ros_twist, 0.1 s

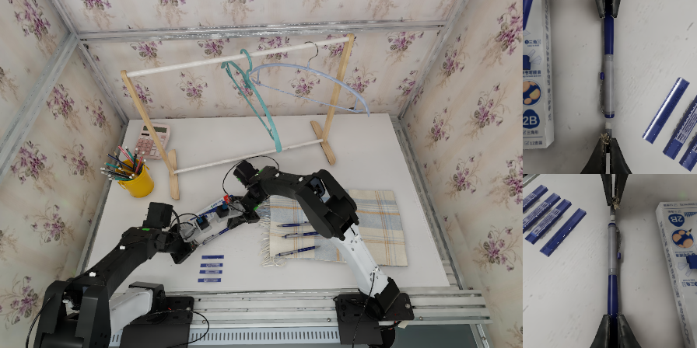R 257 110 14, -41 61 -68, 84 55 -1, 8. L 187 220 28, 24 -39 -89, -84 -54 1, 5. Camera -129 -7 923, 54 1 -84, -1 -100 -2

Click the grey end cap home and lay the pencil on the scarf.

right_twist: {linear: {x: 0.000, y: 0.000, z: 0.000}, angular: {x: 0.00, y: 0.00, z: 0.00}}
right_gripper: {position: 0.000}
left_twist: {linear: {x: -0.004, y: -0.001, z: -0.001}, angular: {x: 0.00, y: 0.00, z: 0.00}}
left_gripper: {position: 0.000}
